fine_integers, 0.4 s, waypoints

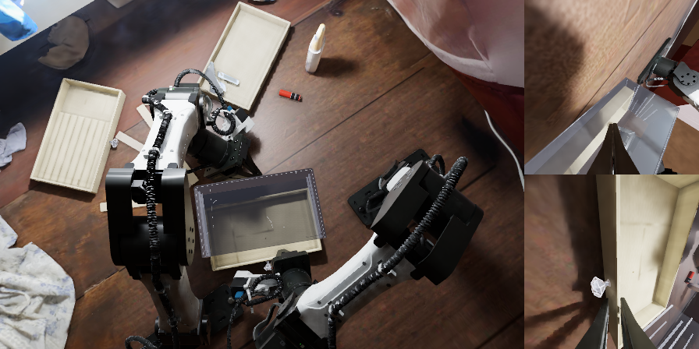R 11 28 26, 50 -11 -86, 78 -37 50, 15. L 177 -20 54, -67 -43 -61, -27 -62 74, 0. Camera 46 56 856, 15 -10 -98, -56 -83 0
1111,2821,2639,22715,14801,5137,1544,17671,-1950,5372,22226,-7074,-7298,0

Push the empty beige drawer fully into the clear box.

3141,1699,3441,21116,13944,5792,1580,17654,-2707,5445,21915,-7008,-7180,0
